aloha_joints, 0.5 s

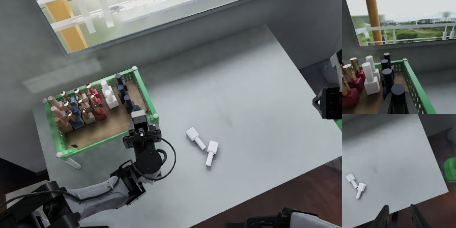R joints -14 78 100 -84 -6 -11, 283 -355 321, 48 1 -88, 0 -100 -2, 32. L joints -57 94 34 56 -68 -2, 325 105 202, 98 19 -1, 19 -98 -4, 17. Camera 31 23 878, 39 -2 -92, -5 -100 0
[-0.994, 1.637, 0.595, 0.977, -1.184, -0.038, 0.18, -0.236, 1.353, 1.746, -1.463, -0.112, -0.195, 0.34]

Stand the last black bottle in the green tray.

[-0.974, 1.622, 0.582, 1.043, -1.212, -0.015, 0.01, -0.236, 1.353, 1.746, -1.463, -0.112, -0.195, 0.35]
